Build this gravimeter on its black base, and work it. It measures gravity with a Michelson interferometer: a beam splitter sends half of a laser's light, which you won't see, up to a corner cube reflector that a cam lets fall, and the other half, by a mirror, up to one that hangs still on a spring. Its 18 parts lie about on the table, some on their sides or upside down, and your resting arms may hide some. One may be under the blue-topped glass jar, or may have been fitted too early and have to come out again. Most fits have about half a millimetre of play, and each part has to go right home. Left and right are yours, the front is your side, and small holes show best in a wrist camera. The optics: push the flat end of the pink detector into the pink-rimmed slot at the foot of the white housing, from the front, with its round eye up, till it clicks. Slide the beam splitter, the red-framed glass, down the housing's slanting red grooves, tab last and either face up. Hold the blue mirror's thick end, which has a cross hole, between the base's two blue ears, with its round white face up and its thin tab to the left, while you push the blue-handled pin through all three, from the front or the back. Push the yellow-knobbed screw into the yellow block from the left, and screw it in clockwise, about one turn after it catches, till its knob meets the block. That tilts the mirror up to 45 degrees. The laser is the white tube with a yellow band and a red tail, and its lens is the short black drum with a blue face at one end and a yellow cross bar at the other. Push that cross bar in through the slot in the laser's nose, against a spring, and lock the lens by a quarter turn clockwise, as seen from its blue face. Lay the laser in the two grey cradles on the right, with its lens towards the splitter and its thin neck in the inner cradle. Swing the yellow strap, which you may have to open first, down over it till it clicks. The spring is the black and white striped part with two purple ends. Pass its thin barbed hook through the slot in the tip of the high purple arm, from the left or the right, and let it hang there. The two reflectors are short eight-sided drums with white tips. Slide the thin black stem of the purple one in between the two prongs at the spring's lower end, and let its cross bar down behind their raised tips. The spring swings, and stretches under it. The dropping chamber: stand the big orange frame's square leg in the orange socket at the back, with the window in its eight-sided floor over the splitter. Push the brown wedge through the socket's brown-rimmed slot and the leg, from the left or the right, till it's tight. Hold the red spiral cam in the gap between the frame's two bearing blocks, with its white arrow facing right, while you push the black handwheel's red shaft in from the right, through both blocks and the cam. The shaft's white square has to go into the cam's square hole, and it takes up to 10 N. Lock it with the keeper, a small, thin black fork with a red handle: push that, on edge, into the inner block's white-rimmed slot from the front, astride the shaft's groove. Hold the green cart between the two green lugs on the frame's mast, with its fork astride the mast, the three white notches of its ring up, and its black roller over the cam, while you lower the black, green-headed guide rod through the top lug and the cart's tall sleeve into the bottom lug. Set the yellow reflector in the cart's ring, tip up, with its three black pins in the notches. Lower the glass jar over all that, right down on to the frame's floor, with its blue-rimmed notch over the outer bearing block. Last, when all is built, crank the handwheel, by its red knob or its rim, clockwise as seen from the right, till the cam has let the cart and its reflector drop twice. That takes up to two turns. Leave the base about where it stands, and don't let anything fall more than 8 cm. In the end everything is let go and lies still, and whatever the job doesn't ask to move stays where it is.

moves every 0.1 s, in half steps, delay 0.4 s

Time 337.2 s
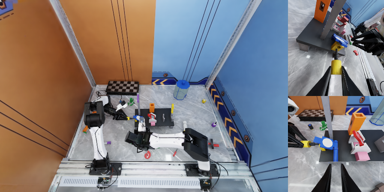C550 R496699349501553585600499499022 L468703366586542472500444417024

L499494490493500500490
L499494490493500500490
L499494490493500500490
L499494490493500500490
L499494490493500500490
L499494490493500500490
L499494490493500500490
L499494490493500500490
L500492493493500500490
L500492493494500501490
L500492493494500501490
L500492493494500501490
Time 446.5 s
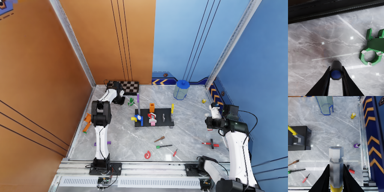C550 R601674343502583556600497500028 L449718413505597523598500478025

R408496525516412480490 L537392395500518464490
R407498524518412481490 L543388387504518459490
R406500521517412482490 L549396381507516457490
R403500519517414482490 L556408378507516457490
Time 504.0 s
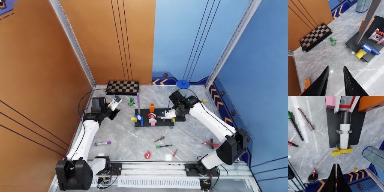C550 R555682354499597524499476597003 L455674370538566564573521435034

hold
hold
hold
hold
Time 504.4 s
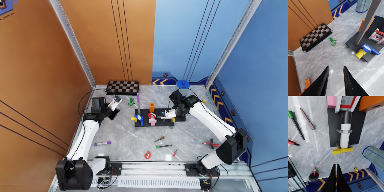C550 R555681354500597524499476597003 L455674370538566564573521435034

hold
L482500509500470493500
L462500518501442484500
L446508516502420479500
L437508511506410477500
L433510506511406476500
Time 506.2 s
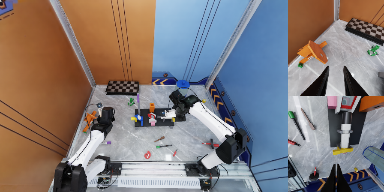C550 R554681354500597523499477597003 L429687366461558571586496551034

L468500483518452505500
L478488493514468507500
L486480495512480508500
L490480493507488507500
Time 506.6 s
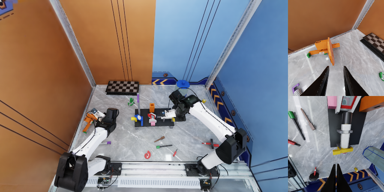C550 R554681354500597523499477597003 L421689363437551558559484579034

L493484493504492508500
L495484497503494507500
L495484497502496508500
L497486498503496507500
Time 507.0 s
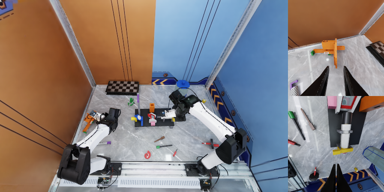C550 R554681354500597523499477597003 L418691362429549550547479586034

L498494496
L499496497
hold
hold
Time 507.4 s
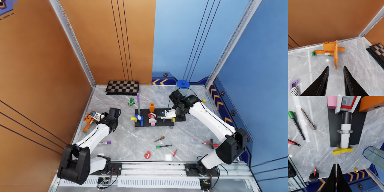C550 R554681354500597523499477597003 L417689362427547550545479587034

hold
hold
hold
L487504523503504499504
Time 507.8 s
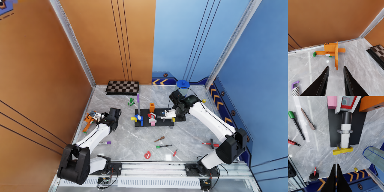C550 R554681354500597523499477597003 L417688361425545549545479587034

L474508543506508499500
L464518543504508498500
L462528535501506498500
L469532528498508499500
L472530527499508497500
L482522519499508497500
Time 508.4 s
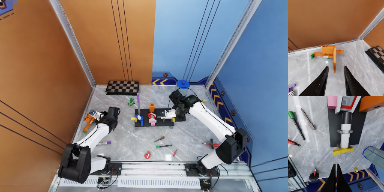C550 R554681354500597523499477597003 L415688364425543550545477587038

L485520519499506497500
L487520515499506497500
L482522512
L483522508
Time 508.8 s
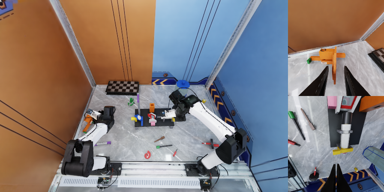C550 R554681354500597523499477597003 L409691368425543550545478587038

L486524503498504496500
L487526501497502498500
L487528501495502497500
L488524499
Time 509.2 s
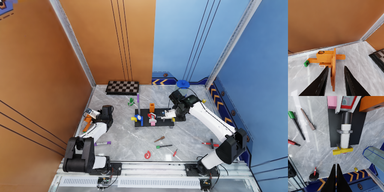C550 R554681354500597523499477597003 L406692370425543550545478587038

L491520499
L497516498
L498516499
L499516497
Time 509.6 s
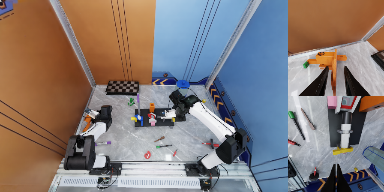C550 R554681354500597523499477597003 L405694370424544549544479587038

L498516499
L498514499
L500508500
hold
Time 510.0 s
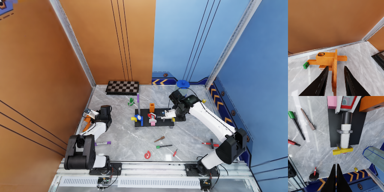C550 R554681354500597523499477597003 L404694370424544548544479587038

hold
hold
hold
hold
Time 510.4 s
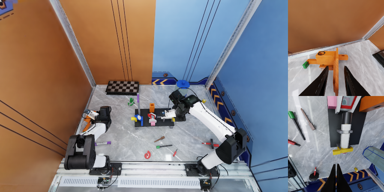C550 R554681354500597523499477597003 L404696370426545549545479587038

L498500499499500502462
L498500499499500502462
L498500499499500502484
L500500500500498500490
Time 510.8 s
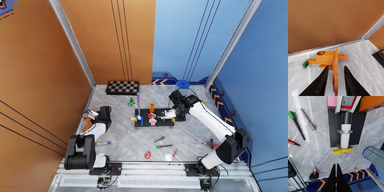C550 R554681354500597523499477597003 L404696370426546550545479587038

L500500500500498500490
L500500500500498500490
hold
hold
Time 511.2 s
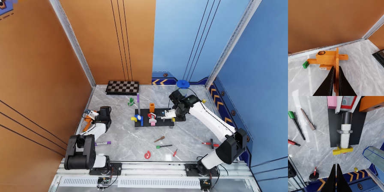C550 R554681354500597523499477597003 L404696370426546550545479587011

hold
hold
hold
hold
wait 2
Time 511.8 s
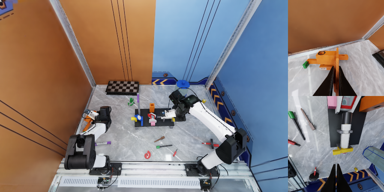C550 R554681354500597523499477597003 L404696370426545549545479587011

R516496501503520509500 L499472497
R533492505505542521500 L499444497
R555488501508560527500 L506420487
R575482495509572533500 L513398480507502500490
R583480491513576535500 L516388465512502501490
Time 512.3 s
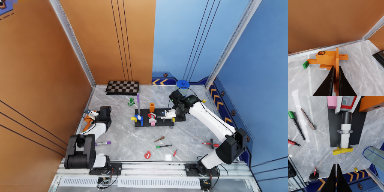C550 R554681354500597523499477597003 L404696370426546549544479587011

R587482489514578536500 L521392451512502501490
R585486488513580538500 L522400460502506511490
R584486487513582538500 L522402474494510520490
R579488486514578536500 L524392500489516531490
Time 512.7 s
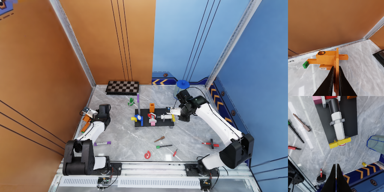C550 R563679354496596527528475593003 L405688367426548547545483588011

R573490484514574533500 L528380516487522537490
R563492485513562528500 L537360527491528542490
R555494486512552522500 L544348532493530546490
R532498492509534516500 L552344530495530547490
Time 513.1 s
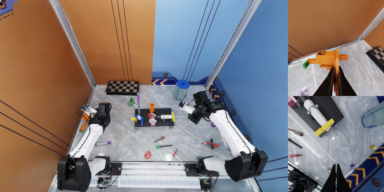C550 R579676352494593535567478571003 L410676363428547550551487585011

R514502497508518510500 L557346526495530547490
R502502501506508506500 L561346520498528547490
R501502503505506503500 L566348513500526546490
R502500501505504503500 L570348506503526543490
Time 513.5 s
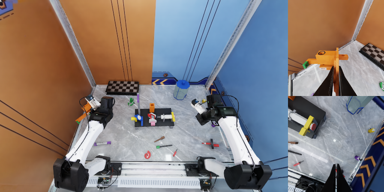C550 R590675349496591541588483545003 L418659368430539560566503575011

R502500501505504503500 L575348503505526542490
R502500501505504503500 L582350497508526539490
L588354492513524535490
L597362488515526527490
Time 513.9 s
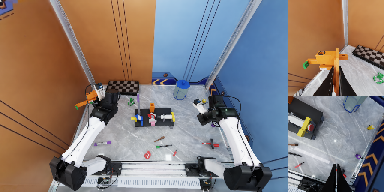C550 R590675349496591542590485541003 L430639373436527572577521560011

L604370486519526522490
L613384482520526516490
L620398480522528510490
L628418475521528505490
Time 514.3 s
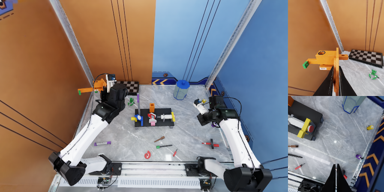C550 R590675349495590544591485539003 L447621374447516583581538545011

L632434473522528500490
L633454471521528495490
L631470470520528492490
L628490468518528491490
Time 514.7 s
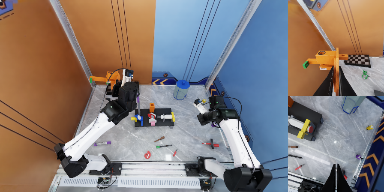C550 R590675349495589545591485539003 L469609373462507592582547531011

L626508464516526491490
L621534463513526499490
L618550464511526502490
L604566467509524511490
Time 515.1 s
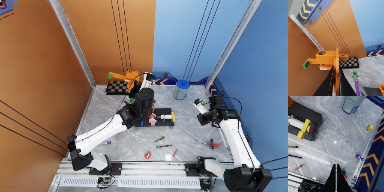C550 R590675349495589545591485539003 L494609369478501598584552519011

L594570467509522516490
L577578472508518527490
L566582474508516534490
L546584482506512548490
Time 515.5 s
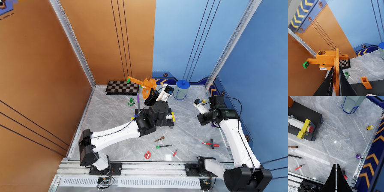C550 R590675349495589545591485539003 L515620363491499600581559508011

L534584489506510555490
L515576503505506564490
L507570512504504570490
L498554518503502567490
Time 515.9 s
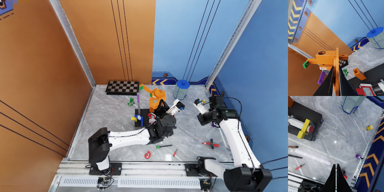C550 R590675349495589545591485539003 L528641359499499600564577502011

L493544522502502564490
L488530525502500547490
L486520524503500531490
L494520516504502512490
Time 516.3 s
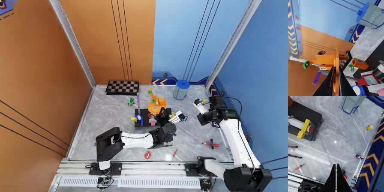C550 R590675349495589544591485539003 L530660359500501600527596499011

L499524509506504499490
L503510507506504492490
L502494504506504487490
L502474504507504483490
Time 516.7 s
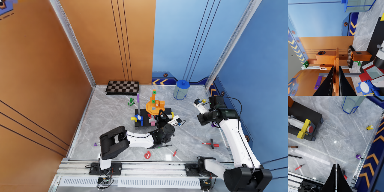C550 R590675349495589544591485539003 L527669362497503600496600497011

L501472506507504483490
L501474506507504483490
L501474506506504484490
L499478504505504486490
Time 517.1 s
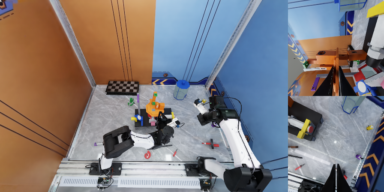C550 R590675349495589544591485539003 L527675362497503600490599497011

L501482503503504488490
L500484500504504491490
L500484500503502492490
L498486499
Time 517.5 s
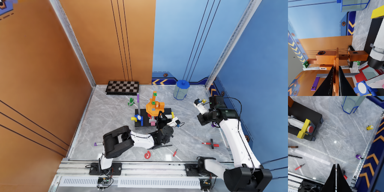C550 R590675349495589544591485539003 L527674363497502600493600498011

L498490499
L498490499
L498492499
L498492499
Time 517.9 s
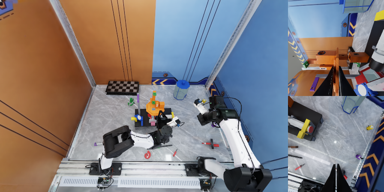C550 R590675349495589544591485539003 L528673363499501600497600499011

L498492499
L500496500
hold
hold
hold
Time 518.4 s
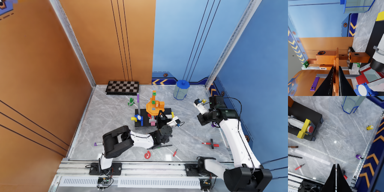C550 R590675349495589544591485539003 L528672363499500600498600500011

L502506497
L505510496
L505514496
L505518496
L506522494
L506526494
L506528494
L506528494
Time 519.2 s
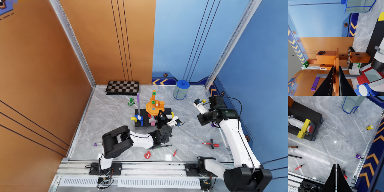C550 R590675349495589544591486539003 L527671363499500600499600500011

L506530494498502506490
L506532494498502506490
L506530494498502506490
L507526497498500506490
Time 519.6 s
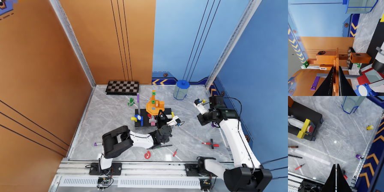C550 R590675349495589544591486539003 L527671363499499600501600501011

L504520498
L501510498
hold
hold
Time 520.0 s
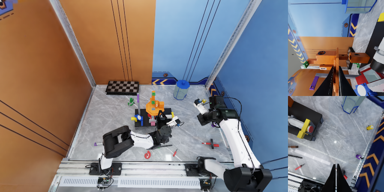C550 R590675349495589544591486539003 L527673363499500600500600500011

hold
hold
hold
hold
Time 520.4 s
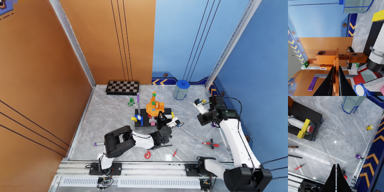C550 R590675349495589544591486539003 L528675363499500600498600500011

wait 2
L500502500
L499504502498498499490
L499504502
L499506502
L502504501
L502504501
L502506501
L502506501
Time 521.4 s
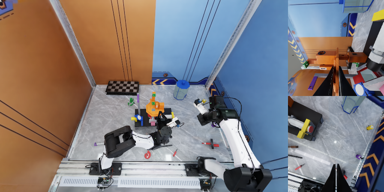C550 R590675349495589544591486539003 L527675363498500600498600500011

L502508501
L502510501
L502514501
L502516501
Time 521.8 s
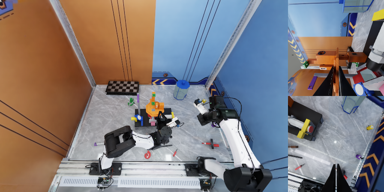C550 R590675349495589544591486539003 L527675363498500600499600500011

L502514501
L500514500
L500512500
L498512499502500494490
